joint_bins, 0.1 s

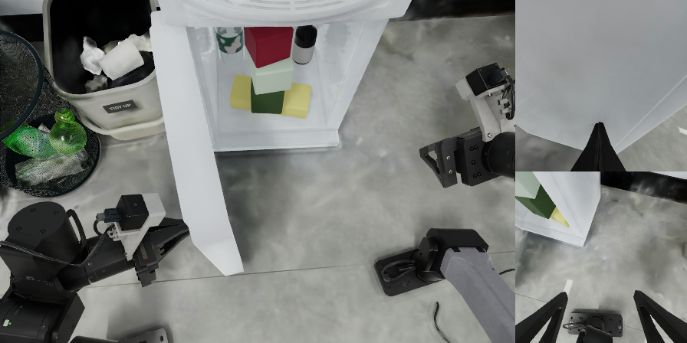R joints -17 41 64 -79 -11 -17, 164 -321 246, 57 4 -82, 6 -100 0, 89. L joints -24 42 31 -16 56 15, 154 96 233, 13 -96 -26, -98 -17 14, 0. Camera 24 34 745, 34 -10 -94, -28 -96 0

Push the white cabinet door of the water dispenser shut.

129 128 128 128 128 129 246 108 134 126 143 106 121 0
